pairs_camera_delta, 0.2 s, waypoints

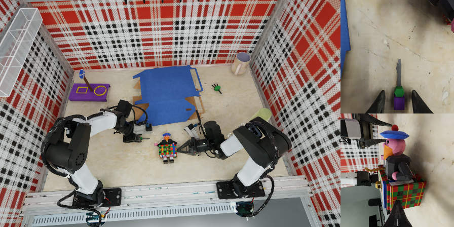R 43 171 858, -93 24 27, 35 40 85, 0. L -156 121 927, 41 46 79, 6 85 -52, 39. Camera 874, 0 -52 -86

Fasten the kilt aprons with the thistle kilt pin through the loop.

R: position x=+0 y=+0 z=+0 rotation rx=+0.0 ry=+0.0 rz=+0.0 | L: position x=+1 y=-1 z=-3 rotation rx=+0.6 ry=+0.8 rz=-0.2 grip=+1
